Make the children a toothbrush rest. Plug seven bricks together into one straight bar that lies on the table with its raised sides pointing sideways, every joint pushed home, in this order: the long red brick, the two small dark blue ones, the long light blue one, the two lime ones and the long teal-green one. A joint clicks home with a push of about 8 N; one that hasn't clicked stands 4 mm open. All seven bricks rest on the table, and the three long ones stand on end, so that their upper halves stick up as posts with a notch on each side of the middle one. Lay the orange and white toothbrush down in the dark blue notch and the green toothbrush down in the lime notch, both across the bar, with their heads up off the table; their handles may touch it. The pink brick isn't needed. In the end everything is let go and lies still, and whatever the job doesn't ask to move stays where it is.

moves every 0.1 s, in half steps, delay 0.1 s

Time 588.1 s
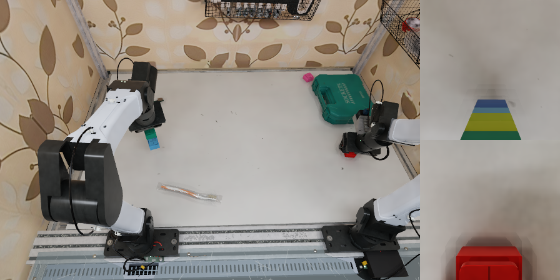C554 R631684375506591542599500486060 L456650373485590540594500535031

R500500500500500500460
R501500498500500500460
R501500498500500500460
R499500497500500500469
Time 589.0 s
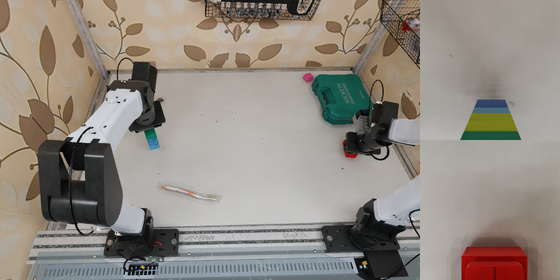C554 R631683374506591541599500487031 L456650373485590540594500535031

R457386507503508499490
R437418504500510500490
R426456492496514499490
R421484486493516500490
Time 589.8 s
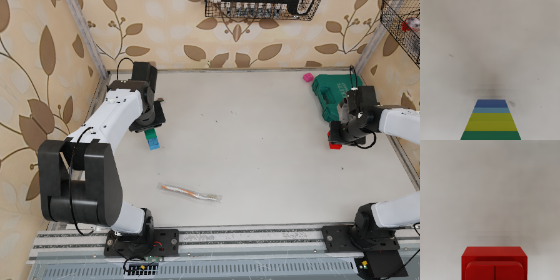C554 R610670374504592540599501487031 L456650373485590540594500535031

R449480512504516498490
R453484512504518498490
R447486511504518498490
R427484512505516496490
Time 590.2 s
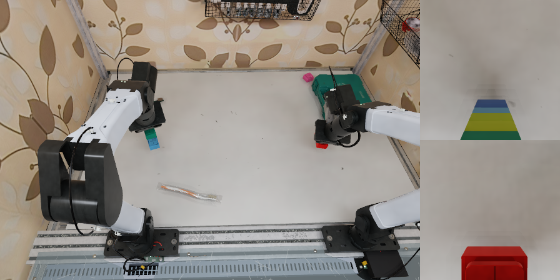C554 R600669374505591540599501485031 L456650373485590540594500535031

R447484511505514496490
R450484510505518496490
R447484511505518496490
R427484512505516496490
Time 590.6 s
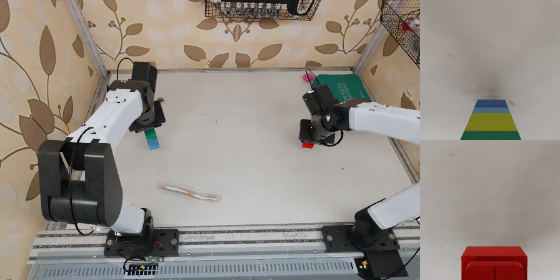C554 R587669375506592540599501483031 L456650373485590540594500535031

R447484511504514498490
R450486510505516496490
R447486508505516496490
R428486510505516496490
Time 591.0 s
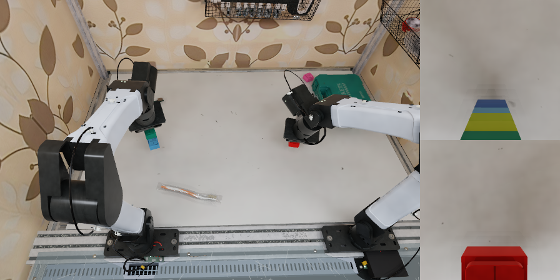C554 R576669375506592540598501481031 L456650373485590540594500535031

R447486508505512496490
R451486508505514496490
R447486508506516494490
R427486509504514493490
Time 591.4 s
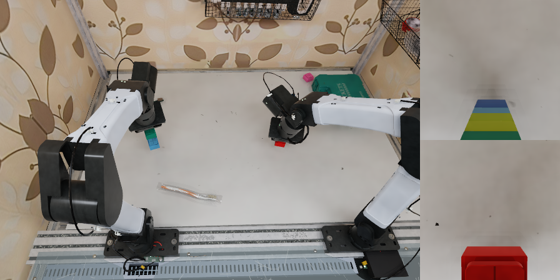C554 R565669376507592539598502479031 L456650373485590540594500535031

R445488507506512494490
R452488504504512493490
R452488504504514493490
R431486507504512493490
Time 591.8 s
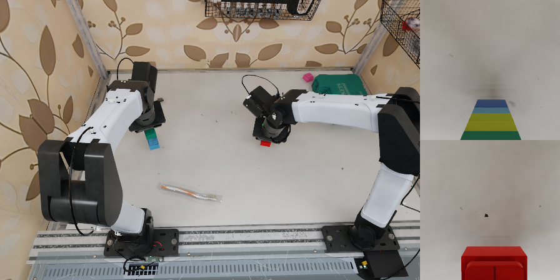C554 R553669376508592539597502476031 L456650373485590540594500535031

R447488503506510494490
R453494502504512493490
R452498504503514492490
R433502506504512491490
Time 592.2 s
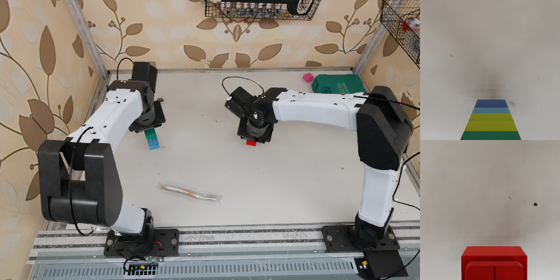C554 R541668377508592539597503474031 L456650373485590540594500535031

R451500501506510492490
R468518498506510492490
R483530501504510491490
R480536508506510492490
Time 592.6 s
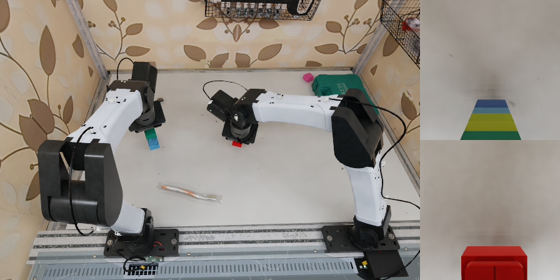C554 R531671377508592539596503472031 L456650373485590540594500535031

R477536506506508492490
R478524504506508494490
R484514509509506497490
R493510510509506497490
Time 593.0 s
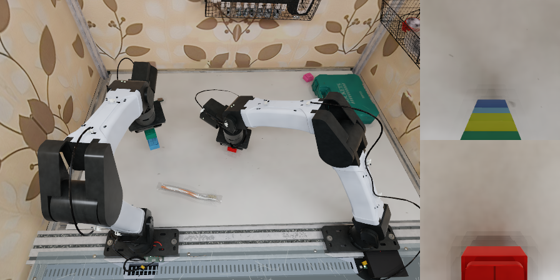C554 R528678377511592537595500470031 L456650373485590540594500535031

R501510510509504497490
R503508509509504494490
R507514507507504493490
R509518504506504492490
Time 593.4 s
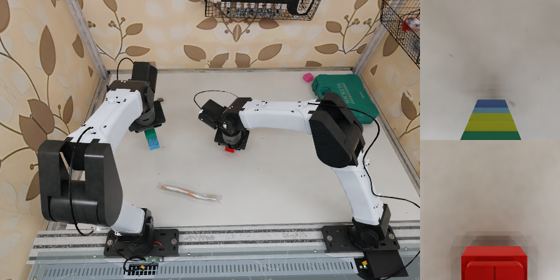C554 R526680377509592538595503470031 L456650373485590540594500535031

R509522504506504492490
R511522502506504492490
R511516502506504492490
R511510502506504492490
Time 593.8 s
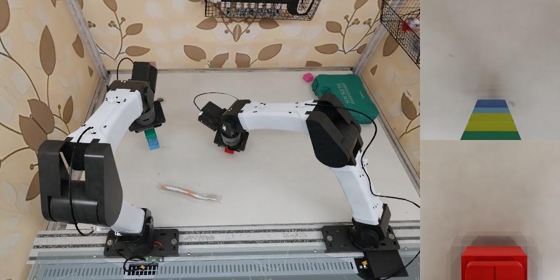C554 R526682377510592538595503469031 L456650373485590540594500535031

R509506504506504492490
R511506502506504492490
R511506502506502492490
R511504502506502492490
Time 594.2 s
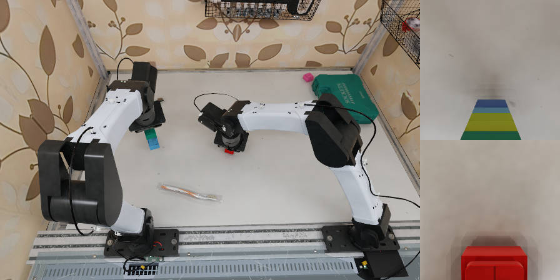C554 R526683378510592538595503469031 L456650373485590540594500535031

R511504502506502492490
R507504500503502492490
R506502499
hold
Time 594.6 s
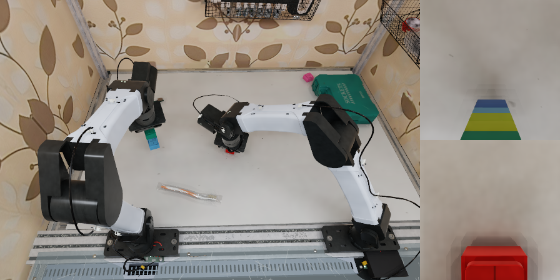C554 R526683378513590541595501468031 L456650373485590540594500535031

hold
hold
R500498500500500500528
R500498500500500500528
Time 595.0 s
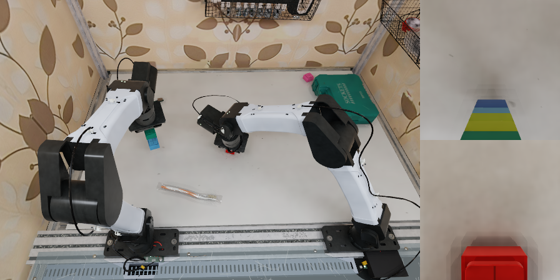C554 R527683378513590541595501468032 L456650373485590540594500535031

R500498500499500502525
hold
R496496502
R496496502
R497480498
R494462494
R494446491
